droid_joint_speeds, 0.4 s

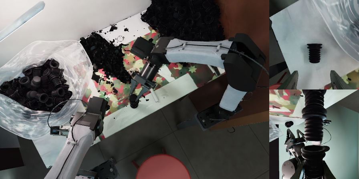R joints 34 107 72 -46 -65 99, 206 15 130, -46 79 -41, -86 -51 0, 29. L joints -37 80 43 -62 -31 -105, 191 274 62, 21 48 -85, 91 -41 0, 58. Camera 51 91 798, 26 -13 -96, -45 -89 0

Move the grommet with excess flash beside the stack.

[-0.02, 0.03, 0.01, 0.00, -0.01, -0.03, 0.74, 0.00, 0.00, 0.00, 0.00, 0.00, 0.00, 0.37]
